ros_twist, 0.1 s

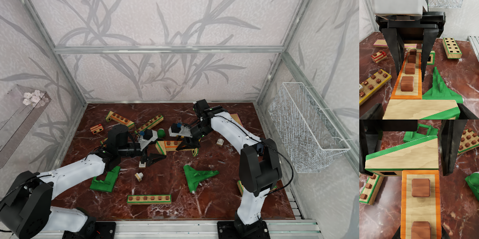R 297 -47 193, -16 75 -64, 98 21 0, 31. L 270 17 212, 19 -94 -27, -98 -21 2, 76. Camera -130 -57 876, 64 0 -77, 0 -100 -1

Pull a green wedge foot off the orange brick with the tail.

right_twist: {linear: {x: 0.008, y: 0.003, z: 0.001}, angular: {x: -0.01, y: -0.04, z: -0.03}}
right_gripper: {position: 0.000}
left_twist: {linear: {x: -0.016, y: 0.069, z: 0.024}, angular: {x: 0.00, y: 0.00, z: 0.00}}
left_gripper: {position: 0.076}
